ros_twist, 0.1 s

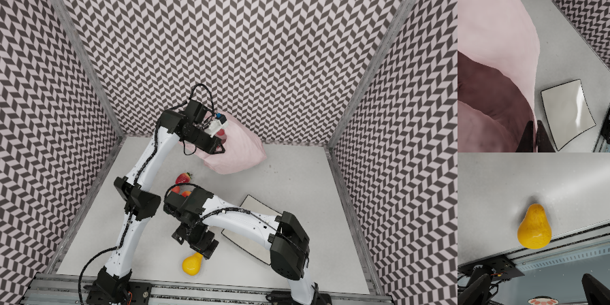R 118 60 129, -21 12 -97, -43 -90 -2, 92. L 442 -8 259, 22 -65 -73, -69 -63 36, 3. Camera -116 -48 881, 66 2 -75, 5 -100 2

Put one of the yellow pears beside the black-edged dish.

right_twist: {linear: {x: 0.000, y: 0.000, z: 0.000}, angular: {x: -0.02, y: -0.04, z: 0.00}}
right_gripper: {position: 0.092}
left_twist: {linear: {x: 0.000, y: 0.000, z: 0.000}, angular: {x: 0.00, y: 0.00, z: 0.00}}
left_gripper: {position: 0.000}
